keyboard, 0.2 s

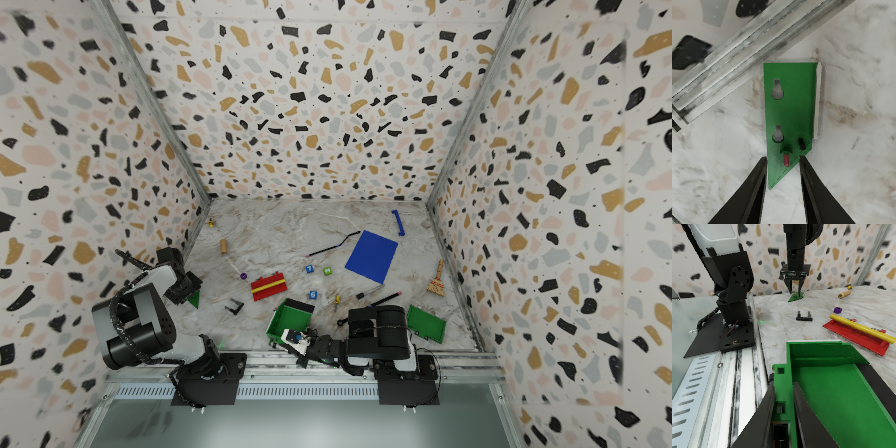R -137 823 195, -93 26 26, 27 0 96, 18. L -505 841 358, -23 96 15, 54 -1 84, 34. Camera 872, 3 76 64, 100 -4 0

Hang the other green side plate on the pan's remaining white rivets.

R> x18 L> f2
